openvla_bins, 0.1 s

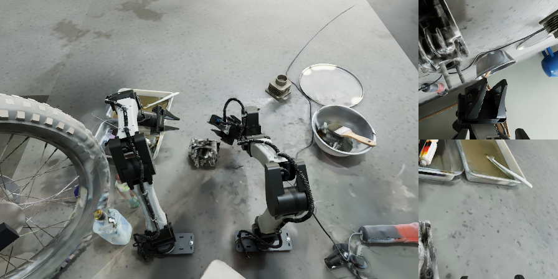R 25 -52 989, -71 -22 66, 38 -92 10, 33. L -127 -59 949, 84 12 52, 4 -98 17, 34. Camera 968, -1 -56 -83

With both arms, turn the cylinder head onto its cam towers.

131 134 127 119 119 129 86 131 132 131 119 130 129 94
